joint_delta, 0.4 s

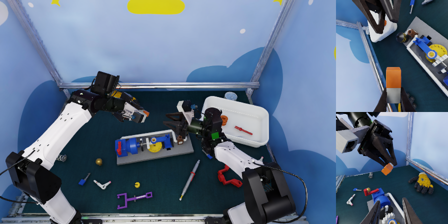R joints 17 85 47 35 -54 0, 344 -61 267, 33 94 -3, 94 -33 -5, 31. L joints -23 99 102 -53 30 100, 378 53 282, 33 -67 -66, -58 41 -70, 18. Camera -125 -58 883, 64 -1 -77, -1 -100 0

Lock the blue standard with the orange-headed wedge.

R526472423644507377501 L527538523398629445482
